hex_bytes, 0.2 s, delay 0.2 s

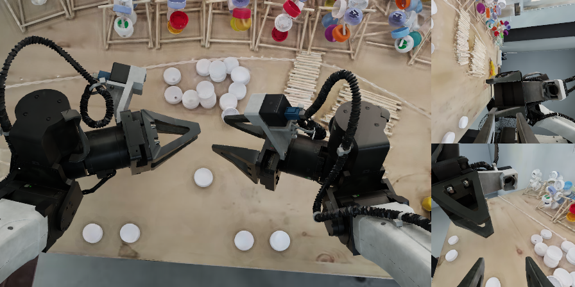R 15 555 193, -92 19 34, 36 12 92, 45. L -36 529 188, 95 17 27, 19 -98 -4, 24. Camera 699, 0 95 31, 100 0 0

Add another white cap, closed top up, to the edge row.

7AF7E482976D6A087186977B79B7B19B7875869C26
